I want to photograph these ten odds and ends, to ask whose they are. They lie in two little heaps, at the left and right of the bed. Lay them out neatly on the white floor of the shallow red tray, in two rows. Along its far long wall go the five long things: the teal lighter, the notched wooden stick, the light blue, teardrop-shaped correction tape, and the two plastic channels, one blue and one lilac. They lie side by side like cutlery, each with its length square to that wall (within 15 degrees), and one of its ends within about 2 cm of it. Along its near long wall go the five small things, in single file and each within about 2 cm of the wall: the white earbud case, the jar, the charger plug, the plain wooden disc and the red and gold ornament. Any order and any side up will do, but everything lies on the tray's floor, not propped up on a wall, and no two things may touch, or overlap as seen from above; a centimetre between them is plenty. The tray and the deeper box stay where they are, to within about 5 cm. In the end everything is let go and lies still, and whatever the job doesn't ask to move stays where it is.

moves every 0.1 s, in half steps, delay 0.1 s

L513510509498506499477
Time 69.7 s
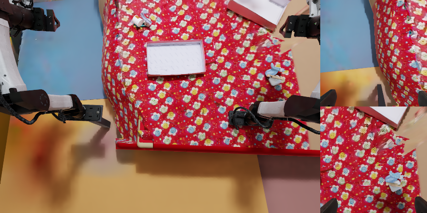C578 R621654354501588547600501496094 L395652360503588547600499496094

L528520519494512500477
L549536534489522499487
L563546546489528499500
L577560559487532499500
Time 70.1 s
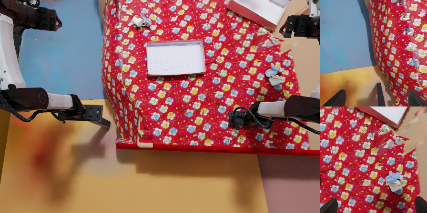C578 R621654354501588547600501496094 L400655363507590542599498488072

L591566570489536499500
L604574580492538500500
L612578587494540500500
L615578588500538500500
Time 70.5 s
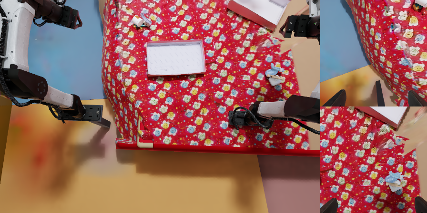C578 R621654354501588547600501496094 L414667373514594532595496470071

L615578590504536499500
L618574591508534498500
L621574594510534497500
L621570596511532495500
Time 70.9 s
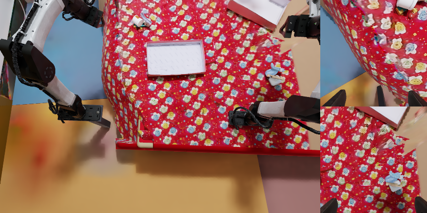C578 R621654354501588547600501496094 L430681384518595526589495455071

L623560602517530493500
L617550596518526491500
L613546588518524491500
L601542577514522492500
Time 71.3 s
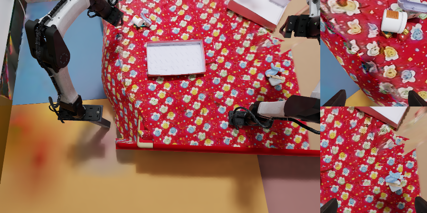C578 R621654354501588547600501496094 L447696397521595525582496443071

L593538569512520492500
L579532557510516493500
L570528547508514491500
L557522534507512494500
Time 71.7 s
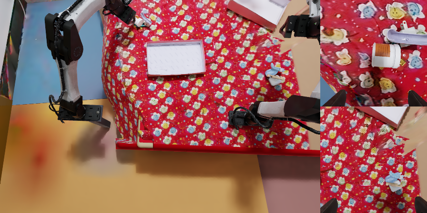C578 R621654354501588547600501496094 L461705408525593528577498437071

L549516527505512495500
L536508517503510495500
L528500511503510495500
L520498505503508495500
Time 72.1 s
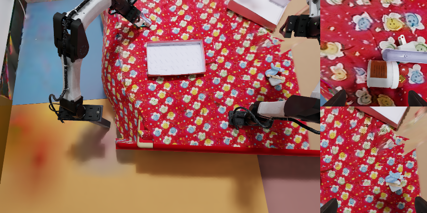C578 R621654354501588547600501496094 L466708411526592528576498435071

L520498505501508496500
L520498505501508496500
L520498503501508496500
L515500500499506498500
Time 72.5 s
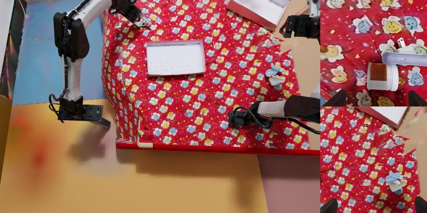C578 R621654354501588547600501496094 L467708412528592529575498434071

L510504497
L506504498
L501502498
hold
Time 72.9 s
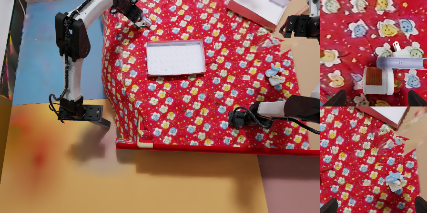C578 R621654354501588547600501496094 L469708412529591529574498432071

hold
L497502497
L496504495
L496502495
L497502497
L497502497
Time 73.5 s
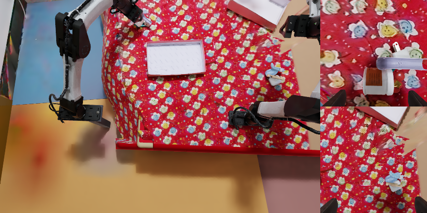C578 R621654354501588547600501496094 L469708412529591529573498432071

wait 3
L502514499
L506526498496500501500
L508536500494500502500
L510546499492500502500
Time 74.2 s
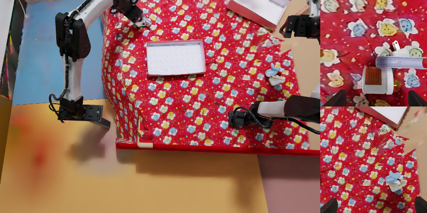C578 R621654354501588547600501496094 L469708412529591528573497432071

L509542502494500502500
L507528504496500501500
L508514506
L509510508
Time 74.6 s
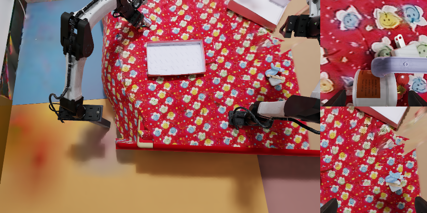C578 R621654354501588547600501496094 L469716411527594523573496432071

L508510506500500500500
L506512507
L506510507
L504506505
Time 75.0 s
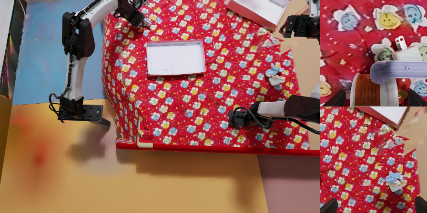C578 R621654354501588547600501496094 L470718411527594522573495432071

L504500505
L504500505
L504500505
L504500505
L504500505
L504500505
L504498505
L504496505
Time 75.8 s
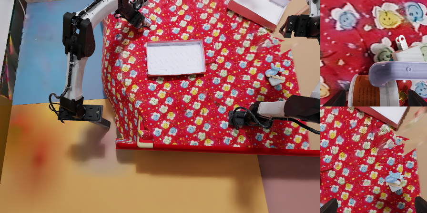C578 R621654354501588547600501496094 L470719411526594521573495432071

L502496506
L502498506
hold
hold
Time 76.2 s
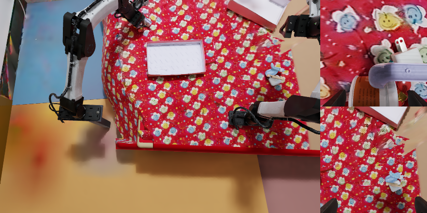C578 R621654354501588547600501496094 L470718412527594522573495432071

hold
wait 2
L498500501500500500460
L498500501500500500460
L498500501500500500460
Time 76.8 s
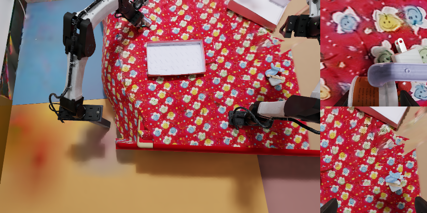C578 R621654354501588547600501496094 L470718412527594522573496432048

L498498501500500500460
L500500500500500500460
L500498500500500500460
R506516498497510503460 L498488501502500499490
